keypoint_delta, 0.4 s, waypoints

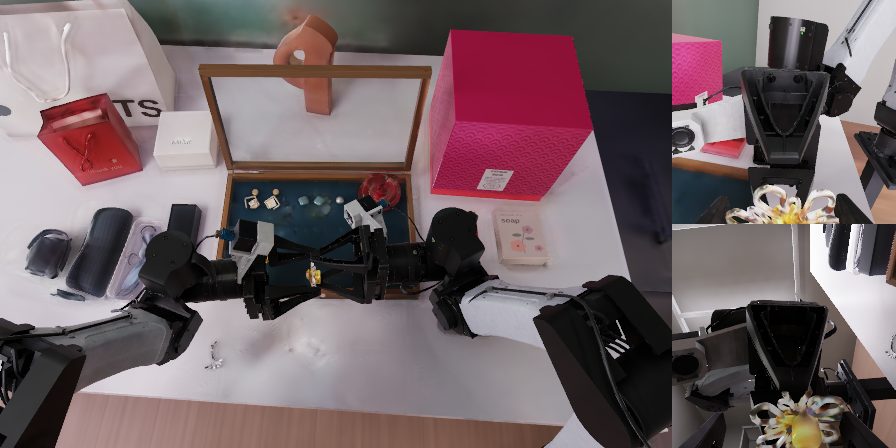R -21 628 268, -100 1 -8, 1 99 -10, 70. L -36 630 265, 99 2 10, 10 -14 -99, 62. Camera 807, 0 88 48, 100 0 0

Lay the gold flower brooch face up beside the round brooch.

R567500504499497503499506501 L491479523488584508480581495
